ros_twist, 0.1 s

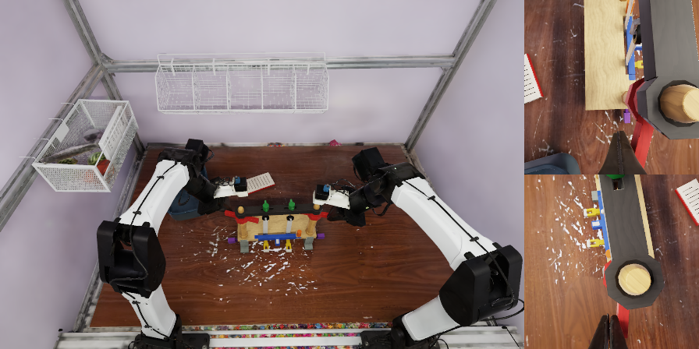R 288 -136 189, 8 51 -86, 99 -13 1, 0. L 326 158 175, -3 -52 -85, -100 0 3, 0. Camera -121 63 886, 63 -1 -78, -1 -100 0

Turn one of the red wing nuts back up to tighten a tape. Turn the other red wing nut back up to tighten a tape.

right_twist: {linear: {x: 0.090, y: 0.000, z: 0.002}, angular: {x: -0.01, y: -0.02, z: 0.27}}
right_gripper: {position: 0.000}
left_twist: {linear: {x: -0.106, y: -0.007, z: 0.002}, angular: {x: 0.01, y: 0.04, z: 0.14}}
left_gripper: {position: 0.000}
